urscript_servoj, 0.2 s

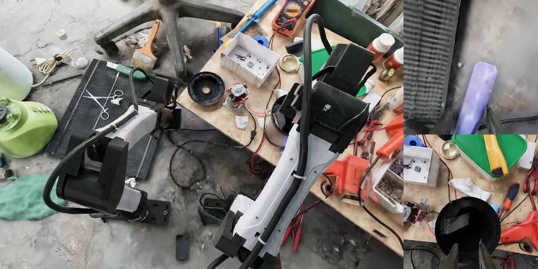R joints -24 70 97 -88 0 0, 212 -265 315, 44 -23 -87, -47 -88 0, 22. L joints -10 89 43 -26 5 -13, 291 63 17, 29 -15 -95, -5 -99 14, 37. Camera -43 -43 842, 33 0 -94, 3 -100 1
servoj([-0.4236, 1.2281, 1.6923, -1.5275, 0.0002, -0.0055]) # right
rq_move(195) # right
servoj([-0.1744, 1.5556, 0.7438, -0.4456, 0.0812, -0.2324]) # left
rq_move(152) # left

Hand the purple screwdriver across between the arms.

rq_move(116) # right
servoj([-0.1752, 1.5596, 0.7463, -0.4510, 0.0775, -0.2312]) # left
rq_move(179) # left
